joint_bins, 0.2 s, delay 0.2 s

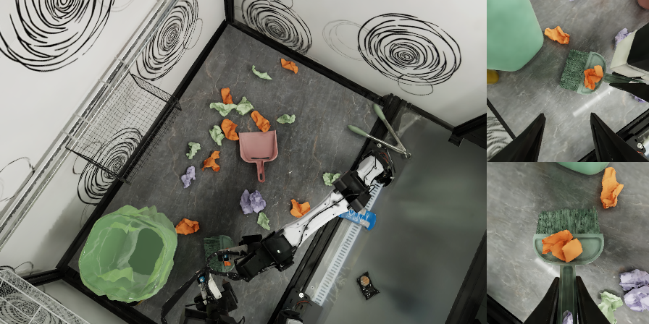R joints 67 135 120 -52 12 29, 245 191 97, 34 27 -90, 59 -81 -2, 22. L joints 16 74 60 -60 21 49, 266 320 165, 33 -28 -90, -59 -81 4, 64. Camera 282 127 1224, 10 -17 -98, -86 -51 0

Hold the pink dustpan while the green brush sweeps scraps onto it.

130 121 132 117 128 130 0 128 128 128 128 128 128 176
